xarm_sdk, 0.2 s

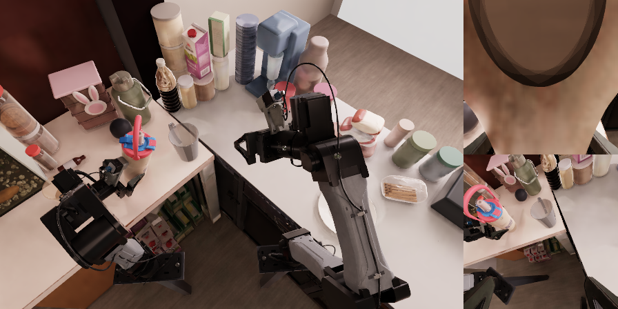R 212 -100 363, 54 56 -63, 43 -83 -37, 92. L 290 268 129, 73 -63 -26, -68 -68 -25, 76. Camera -145 -24 900, 51 -4 -86, -7 -100 0
right.set_servo_cartesian([211.7, -100.0, 362.7, -149.7, -43.4, 5.5])
right.set_gripper_position(850)
left.set_servo_cartesian([290.4, 267.5, 129.4, -135.5, -68.8, -87.5])
left.set_gripper_position(698)

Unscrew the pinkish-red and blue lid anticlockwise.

right.set_servo_cartesian([214.6, -98.0, 359.0, -149.4, -43.1, 4.4])
left.set_servo_cartesian([309.9, 254.8, 168.8, -121.3, -60.0, -106.0])
left.set_gripper_position(531)
